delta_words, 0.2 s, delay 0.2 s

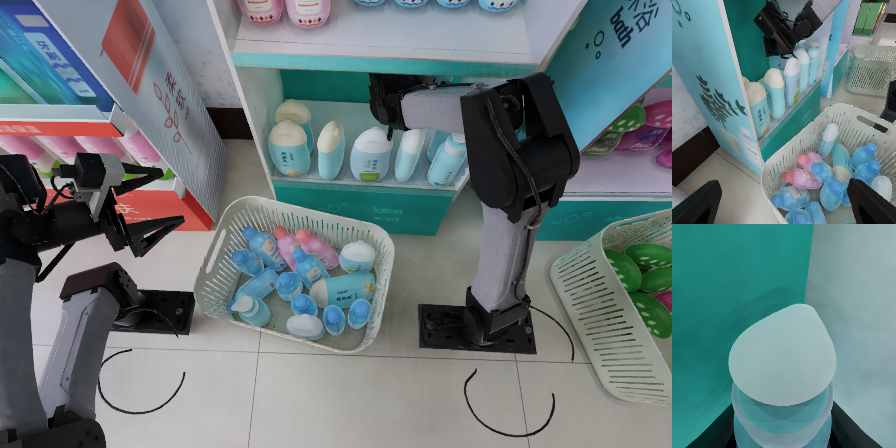R 213 582 575, 68 32 66, 70 -1 -71, 56. L -263 497 257, 83 29 47, 49 1 -87, 91. Camera 905, 0 92 39, 100 0 0

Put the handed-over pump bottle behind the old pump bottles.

R right 3 down 5 near 2 tipnear 2 cw 1 tipright 1 close 40 L right 0 open 1
